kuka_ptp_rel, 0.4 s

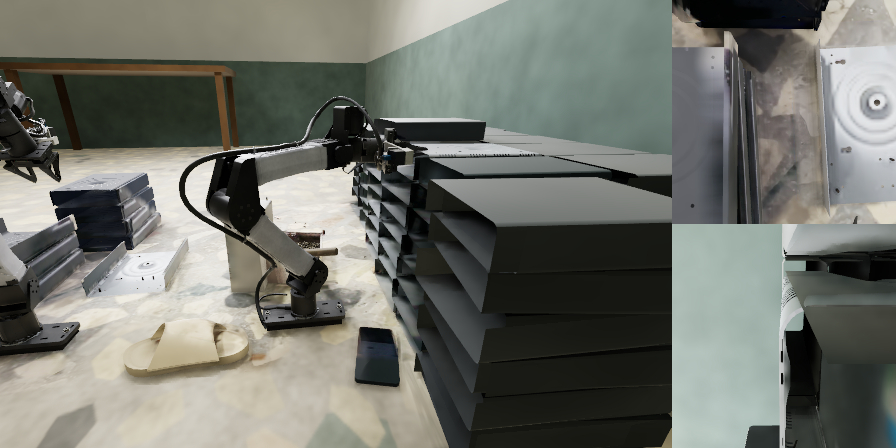R joints -54 49 52 -4 47 90, 66 -607 400, -17 -98 -1, -1 1 -100, 3. L joints 12 77 99 -85 7 12, 271 347 320, 47 -1 -88, -3 -100 0, 52. Camera -682 -289 514, 92 -14 -36, -15 -99 0

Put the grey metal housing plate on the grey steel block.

R: PTP_REL {A1 2.55, A2 -0.52, A3 3.37, A4 -3.80, A5 2.64, A6 0.12}
R: GRIP(0.0)
L: GRIP(50.9)
